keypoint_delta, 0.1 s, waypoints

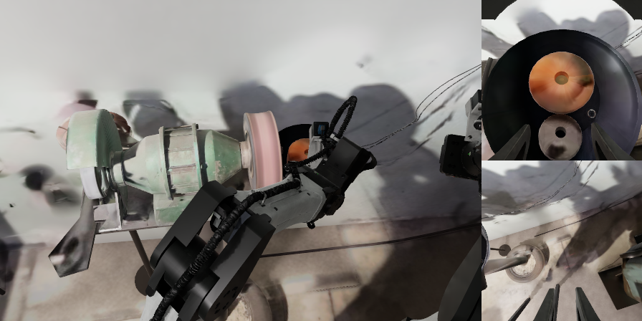R 394 600 461, 12 82 57, 98 0 -21, 21. L 149 708 514, 3 67 74, 100 1 -4, 64. Camera 765, 0 79 61, 100 0 0

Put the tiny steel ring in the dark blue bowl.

R500499501495502499503501498 L499498498493507495502504495
